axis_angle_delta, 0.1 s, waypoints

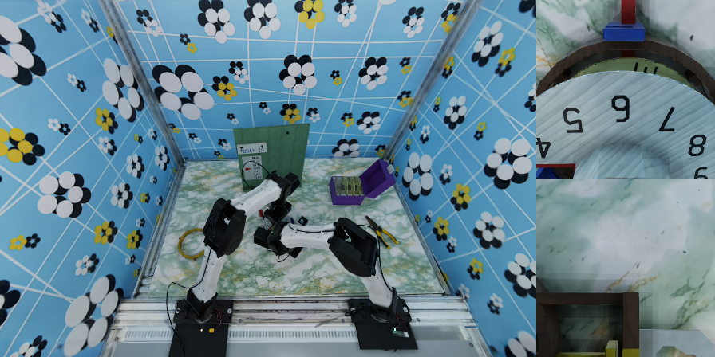R 248 -34 25, 45 -39 -80, -65 -76 0, 15. L 321 39 74, -1 1 -100, 76 -65 -1, 46. Camera -129 66 893, 64 1 -77, 0 -100 -2

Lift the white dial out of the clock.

right position: 0.0 0.0 0.0; rotation: 0.09 0.58 0.81 0.2; gripper: 0.0
left position: 0.0 -0.1 1.5; rotation: -0.70 -0.64 -0.32 1.7; gripper: 0.0
